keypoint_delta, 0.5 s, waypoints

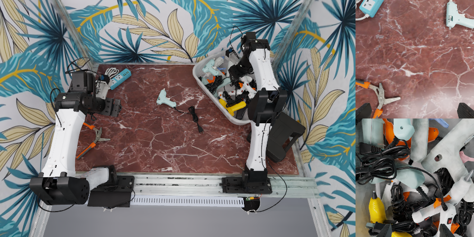R 281 757 660, -7 97 25, 85 -7 52, 52. L -295 678 440, 11 86 50, 98 0 -22, 91. Camera 928, -1 87 49, 100 2 0

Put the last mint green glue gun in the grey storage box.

R317516486464487489444492527 L500500500504500499496500501
